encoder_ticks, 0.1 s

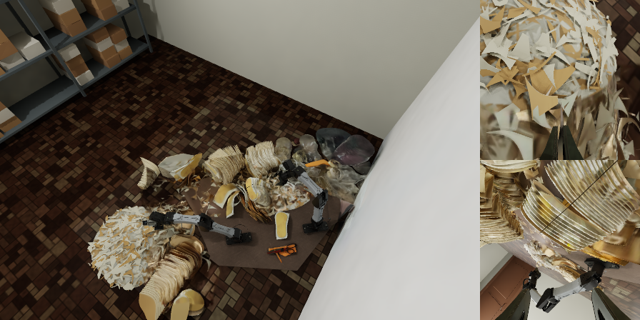R joints 30 104 109 -66 -34 88, 320 -15 291, 7 69 -72, -73 -45 -51, 61. L joints 76 141 141 -48 1 -18, 151 924 176, 17 64 -75, 98 -1 22, 7. Camera -552 382 1973, 55 -8 -83, -15 -99 0
2390,3228,3292,1296,1662,3053,61,2917,3658,3656,1499,2058,1841,7

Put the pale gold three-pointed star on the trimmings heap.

2390,3228,3292,1296,1662,3053,62,2922,3699,3664,1501,2062,1844,23
